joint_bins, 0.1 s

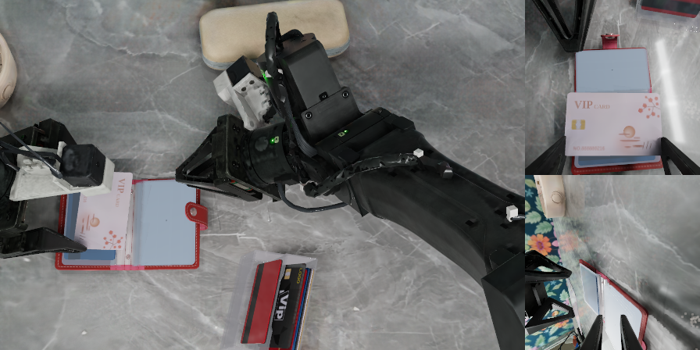R joints 30 134 94 -11 -44 48, 423 61 37, 5 82 -57, -3 -57 -82, 18. L joints -3 124 92 -61 38 94, 390 181 52, -8 -61 -79, -99 11 2, 85. Camera 156 1 752, 34 -2 -94, -6 -100 0

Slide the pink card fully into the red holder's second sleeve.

128 128 128 128 128 128 48 126 128 129 128 120 125 213
